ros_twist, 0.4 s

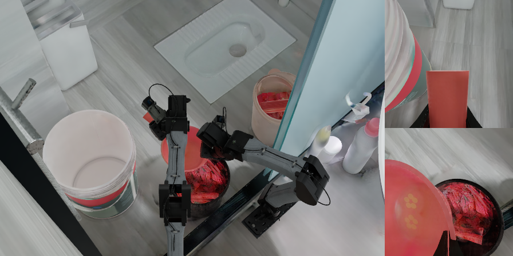R 276 -164 351, 48 -3 -88, -64 -70 -32, 4. L 476 -90 354, 66 9 -75, 12 -99 -1, 32. Camera -224 349 1874, 35 -31 -89, -66 -75 0

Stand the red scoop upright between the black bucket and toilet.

right_twist: {linear: {x: -0.002, y: 0.001, z: -0.003}, angular: {x: -0.01, y: 0.01, z: 0.02}}
right_gripper: {position: 0.000}
left_twist: {linear: {x: 0.000, y: -0.002, z: 0.003}, angular: {x: 0.00, y: 0.02, z: -0.01}}
left_gripper: {position: 0.061}
